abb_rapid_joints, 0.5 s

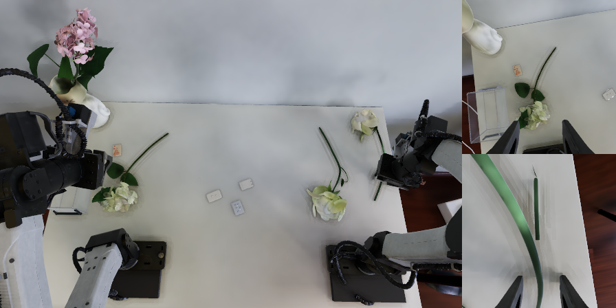R joints -22 91 45 -44 -1 -2, 220 -397 13, 0 1 -100, -34 -94 -1, 38. L joints 16 49 65 -77 12 21, 186 325 240, 51 -8 -86, -15 -99 0, 45. Camera -1 48 786, 35 0 -94, 2 -100 1
T_ROB_R: MoveAbsJ [-21.9,91.0,45.0,-44.3,-0.6,-1.8], vmax, fine, tool0;
T_ROB_R: g_MoveTo 38.1;
T_ROB_L: MoveAbsJ [15.5,49.5,64.5,-76.6,12.5,21.5], vmax, fine, tool0;
T_ROB_L: g_MoveTo 45.1;

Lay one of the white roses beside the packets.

T_ROB_R: MoveAbsJ [-21.9,91.1,45.0,-44.2,-0.3,-1.7], vmax, fine, tool0;
T_ROB_R: g_MoveTo 0.0;
T_ROB_L: g_MoveTo 45.4;
